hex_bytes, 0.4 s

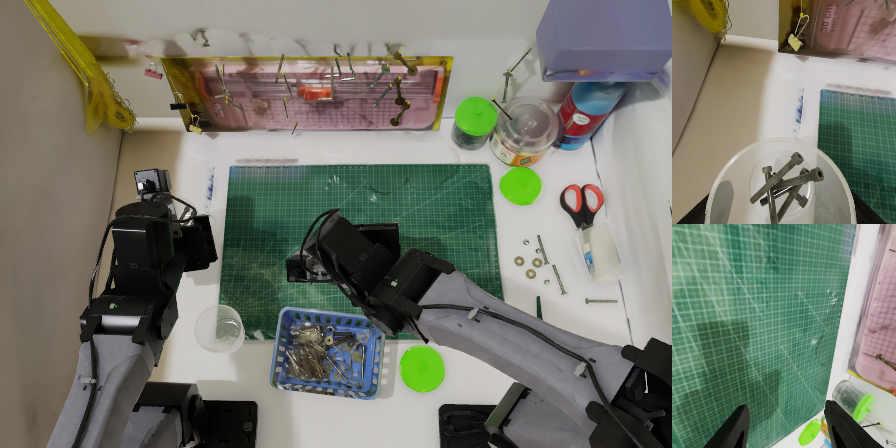R 28 763 247, -4 83 55, -4 -55 83, 57. L -251 756 286, -10 69 72, 99 0 14, 69. Camera 861, -2 94 35, 100 3 0

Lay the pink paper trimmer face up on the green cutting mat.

9CF95A8B558B7C77E74E16B462E6DC86980277149B
